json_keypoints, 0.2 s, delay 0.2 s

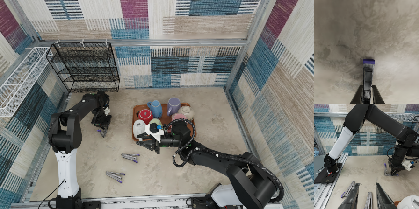R 222 16 229, 9 99 -7, 100 -9 0, 28. L 417 246 24, -6 0 -100, -8 -100 0, 16. Camera -123 -58 883, 64 -1 -77, -3 -100 -2
{"right": {"points": [211.9, -103.6, 236.8, 198.4, 17.8, 228.6, 246.3, 13.6, 228.4]}, "left": {"points": [424.6, 245.4, 143.6, 415.7, 227.9, 23.8, 418.5, 263.8, 23.8]}}

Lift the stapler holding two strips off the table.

{"right": {"points": [212.0, -103.5, 236.7, 198.2, 17.9, 228.5, 246.5, 13.6, 228.3]}, "left": {"points": [419.2, 246.3, 166.4, 416.4, 228.5, 46.4, 419.2, 263.8, 46.4]}}
